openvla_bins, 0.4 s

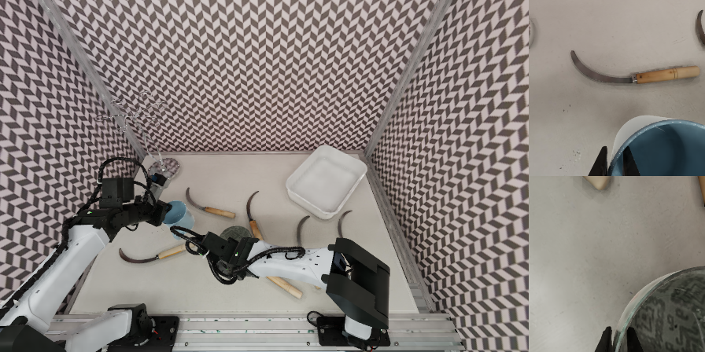R -129 261 700, -33 26 91, 44 -81 39, 10. L -324 103 713, 25 0 97, 92 30 -24, 11. Camera 798, -1 -63 -78

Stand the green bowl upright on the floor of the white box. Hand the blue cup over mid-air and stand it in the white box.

176 72 139 134 116 130 0 198 129 128 125 179 191 0
